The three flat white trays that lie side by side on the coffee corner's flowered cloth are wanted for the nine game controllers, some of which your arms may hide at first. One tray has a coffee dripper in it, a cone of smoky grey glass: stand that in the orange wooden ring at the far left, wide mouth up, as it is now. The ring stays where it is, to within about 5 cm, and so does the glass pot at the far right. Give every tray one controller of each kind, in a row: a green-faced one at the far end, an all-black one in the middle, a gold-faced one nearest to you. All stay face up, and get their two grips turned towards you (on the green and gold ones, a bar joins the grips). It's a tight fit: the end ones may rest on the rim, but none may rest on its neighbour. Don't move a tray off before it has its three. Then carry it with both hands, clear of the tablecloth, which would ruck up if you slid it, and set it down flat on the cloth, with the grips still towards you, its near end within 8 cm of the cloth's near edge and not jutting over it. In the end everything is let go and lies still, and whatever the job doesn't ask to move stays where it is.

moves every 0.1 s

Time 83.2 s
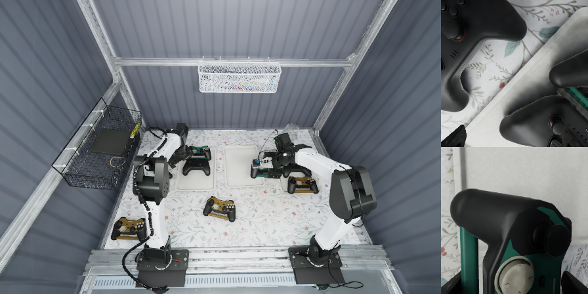C550 R556691381466590526494470595084 L449695391485597519574498568087

R476491537 L478484501505519512500
R476492536 L477483502505519513500
R477493534500500502490 L476483501505519513500
R478493532499499501490 L477483502505518513500
R477493533 L476483502505518513500
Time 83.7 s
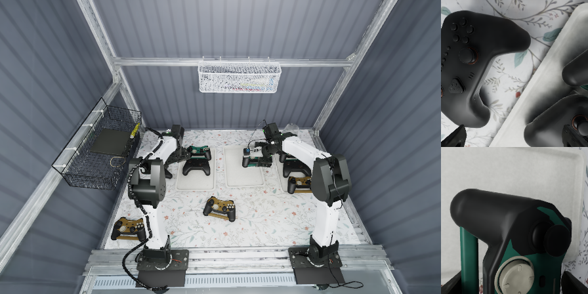C550 R547691397466590526494470595084 L443694390480595524586505550087

R476493533 L476483502505519514500
R478494530 L477483501505518513500
R478495530 L478483502505517513505
R479496531500500502490 L478482503505517513505
R479496532502500503490 L479483503505516514500
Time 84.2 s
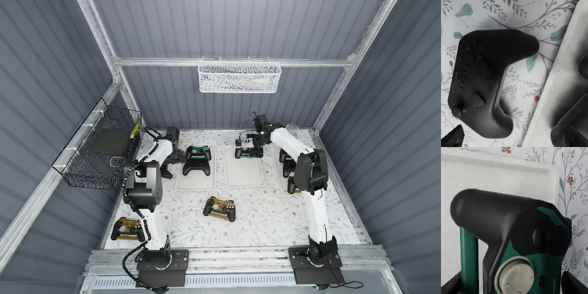C550 R538691412466590527494469595084 L438694388477593528594514531092

R484496523502499503490 L482483503505513512500
R488501516502499502490 L482483503505512512500
R489504513502499503490 L482483504505512511500
R489505514504499503490 L482483503504511511500
R489504514504499504490 L483483503504510510500
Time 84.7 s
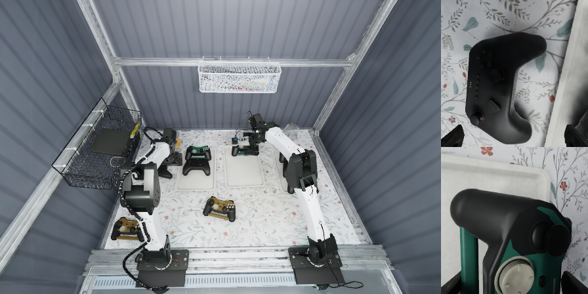C550 R534696417466590527494469595084 L434694387474591531596522517092

R489500516506500504490 L485483503505508509500
R488495517507500505490 L487484502505507508500
R490493515506499504490 L487484501504506508500
R491493514505499503490 L487484500504506508500
R492495512503499503490 L486485499503506509500
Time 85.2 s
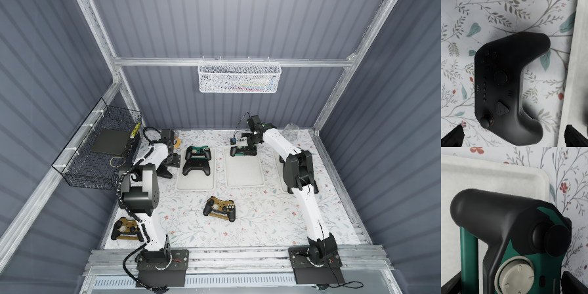C550 R533699420465589529494467594084 L432694386473591532596526508092

R494498507501499502490 L486485498503506509500
R495498503 L487485500504505508500
R496497501 L489485502505503506500
R496493502 L491484503505502505500
R496491503502499502490 L492484504505501505500
